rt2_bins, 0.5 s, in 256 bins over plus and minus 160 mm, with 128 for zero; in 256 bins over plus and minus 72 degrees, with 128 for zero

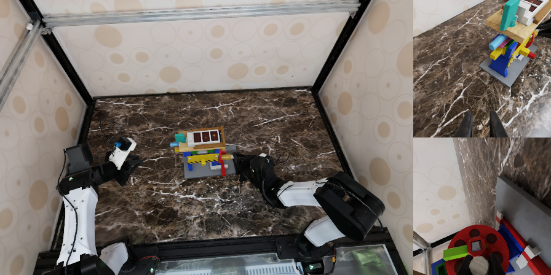R 327 -98 89, 83 38 -40, -45 4 -89, 15. L 278 252 201, 57 -63 -53, -74 -67 0, 19. Camera -113 46 927, 54 -4 -84, -7 -100 0

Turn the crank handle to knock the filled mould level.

0 119 122 109 121 137 128 220 128 128 128 128 128 128 204
